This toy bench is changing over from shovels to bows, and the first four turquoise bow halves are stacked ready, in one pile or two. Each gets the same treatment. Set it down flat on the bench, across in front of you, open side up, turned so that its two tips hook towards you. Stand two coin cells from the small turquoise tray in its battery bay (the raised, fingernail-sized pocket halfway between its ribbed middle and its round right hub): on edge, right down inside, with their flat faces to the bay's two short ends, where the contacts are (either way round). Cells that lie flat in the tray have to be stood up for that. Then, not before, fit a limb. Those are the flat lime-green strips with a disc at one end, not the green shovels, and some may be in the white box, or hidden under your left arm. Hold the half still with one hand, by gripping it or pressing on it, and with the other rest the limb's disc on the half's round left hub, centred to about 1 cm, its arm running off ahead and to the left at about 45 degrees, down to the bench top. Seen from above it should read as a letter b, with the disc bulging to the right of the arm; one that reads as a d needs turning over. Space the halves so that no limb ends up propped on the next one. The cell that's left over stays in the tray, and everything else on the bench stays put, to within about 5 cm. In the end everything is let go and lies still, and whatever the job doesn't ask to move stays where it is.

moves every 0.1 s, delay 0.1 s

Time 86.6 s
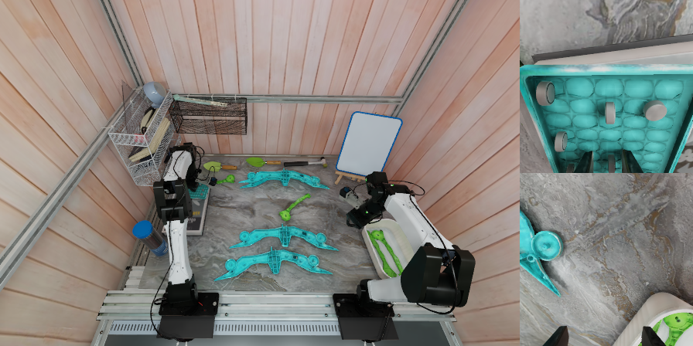C550 R597688345490598515583500556050 L427712400494600502487501401020

L500496497
L500495496
L500495496
L500495496
L500495496
L500495497
L500496497
L500495497
L500495498
L500496499
L500496501
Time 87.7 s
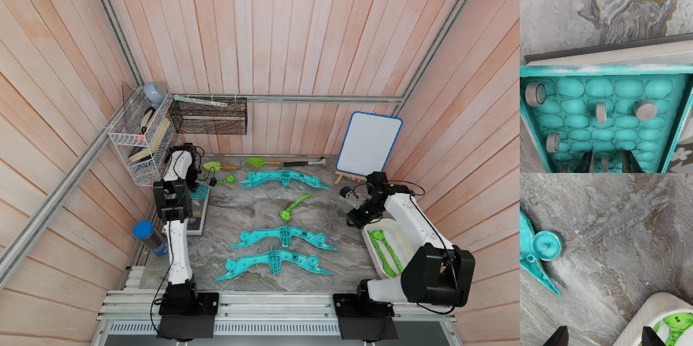C550 R597688345490598515583500556050 L427711399494600500487500401020

L500497502
L500498502
L500499502
L500499502
